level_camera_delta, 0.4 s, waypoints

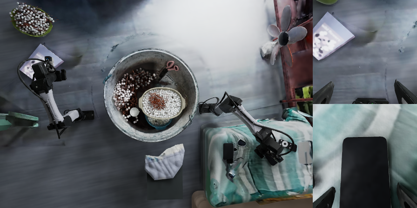R 764 1333 -258, 50 69 -52, -78 10 -62, 91. L -553 1327 236, -3 90 44, 100 0 7, 92. Camera 1635, 4 100 3, 100 -4 0

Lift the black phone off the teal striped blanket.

R499501499500500501439 L500500500500500500500
